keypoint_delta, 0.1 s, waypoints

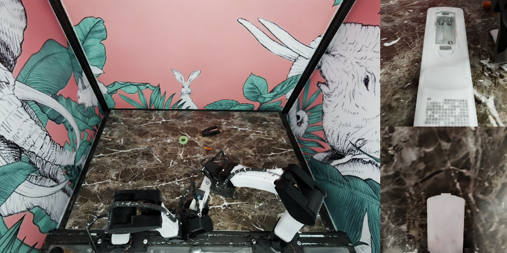R 156 873 338, 9 98 19, 92 -1 -38, 23. L 56 874 289, 35 50 80, 92 -2 -39, 48. Camera 889, 1 77 64, 100 -1 0

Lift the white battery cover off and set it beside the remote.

R502501499506499499495499503 L500500500487500505514499494
